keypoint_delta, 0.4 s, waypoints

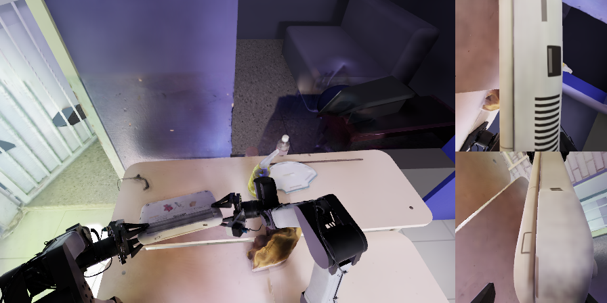R -22 732 393, -97 24 -2, -22 -85 48, 65. L -236 709 316, 82 21 53, -8 -88 47, 40. Camera 800, 1 73 68, 100 -2 0

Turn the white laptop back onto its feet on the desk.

R484500507494489504501494498 L499497502499494496502476510
